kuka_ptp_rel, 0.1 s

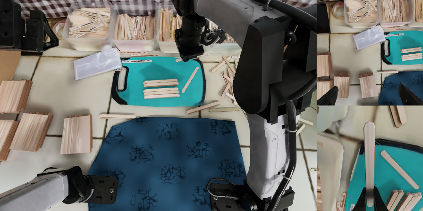R joints 23 133 114 -69 2 96, 430 -56 59, 5 -1 -100, -96 -29 -5, 10. L joints 12 77 94 -82 6 11, 276 271 299, 45 0 -89, -1 -100 0, 92. Camera 53 2 555, 36 4 -93, 6 -100 -2

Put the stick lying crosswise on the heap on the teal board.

R: PTP_REL {A1 0.76, A2 0.59, A3 0.51, A4 0.25, A5 0.04, A6 0.79}
R: GRIP(2.2)
